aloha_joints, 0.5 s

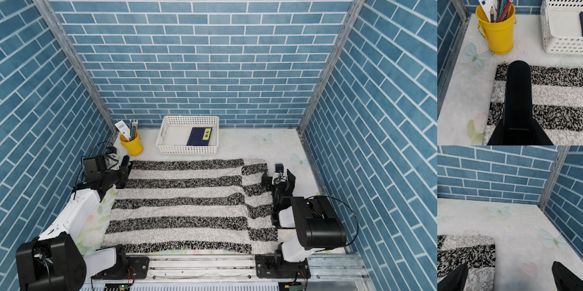R joints -1 88 11 69 8 -7, 363 -331 108, 97 -15 -17, -13 -98 14, 92. L joints 12 69 43 -16 8 5, 347 357 147, 75 3 -66, 6 -100 2, 28. Camera -125 -60 871, 65 0 -76, 0 -100 0
[0.208, 1.211, 0.756, -0.283, 0.132, 0.081, 0.30, -0.011, 1.544, 0.183, 1.197, 0.147, -0.120, 1.00]

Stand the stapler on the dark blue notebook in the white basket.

[0.024, 1.365, 0.929, -0.187, -0.004, -0.007, 0.09, -0.011, 1.544, 0.183, 1.197, 0.147, -0.120, 1.00]
